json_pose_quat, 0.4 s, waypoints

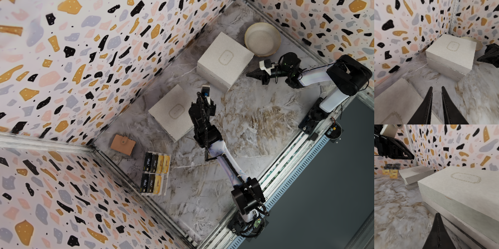R 389 -228 104, 74 66 -17, 66 -75 -5, 0. L 486 5 183, 46 -77 -45, -85 -53 3, 17. Camera 367 282 1164, 10 -13 -99, -79 -62 0
{"right": {"position": [0.389, -0.228, 0.104], "rotation": [0.245, -0.723, -0.253, -0.594], "gripper": 0.000}, "left": {"position": [0.486, 0.005, 0.183], "rotation": [0.267, 0.749, -0.407, 0.451], "gripper": 0.017}}

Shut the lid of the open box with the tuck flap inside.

{"right": {"position": [0.396, -0.223, 0.103], "rotation": [0.256, -0.722, -0.251, -0.592]}, "left": {"position": [0.497, -0.057, 0.185], "rotation": [0.287, 0.725, -0.424, 0.461], "gripper": 0.016}}
